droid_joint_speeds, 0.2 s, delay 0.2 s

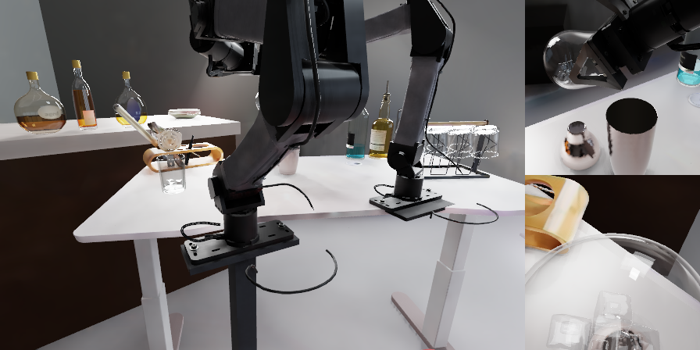R joints 22 85 75 -27 0 0, 413 -64 245, 74 29 -60, 36 -93 -1, 83. L joints 2 36 49 -30 50 14, 215 113 325, 65 -74 -21, -75 -66 0, 92. Camera -427 393 276, 86 -42 -30, -44 -90 0

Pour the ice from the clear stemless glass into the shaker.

[0.00, 0.01, 0.00, 0.01, 0.00, -0.02, 0.54, 0.00, 0.00, 0.00, 0.00, 0.00, 0.00, 0.00]
